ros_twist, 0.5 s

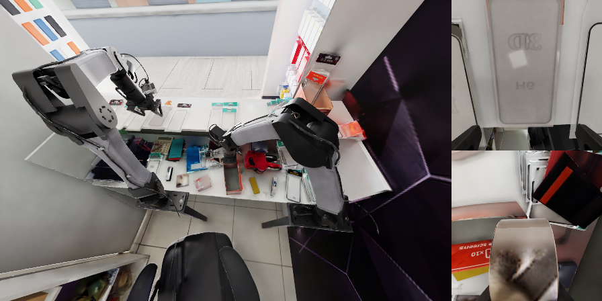R 254 54 206, 24 8 -97, 95 17 25, 46. L 357 433 401, 13 -3 -99, -3 -100 2, 91. Camera -82 5 803, 53 10 -84, 11 -99 -5

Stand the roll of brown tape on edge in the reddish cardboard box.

right_twist: {linear: {x: 0.000, y: 0.000, z: 0.000}, angular: {x: 0.00, y: 0.00, z: 0.00}}
right_gripper: {position: 0.002}
left_twist: {linear: {x: 0.018, y: -0.005, z: -0.026}, angular: {x: -0.02, y: 0.05, z: -0.03}}
left_gripper: {position: 0.092}
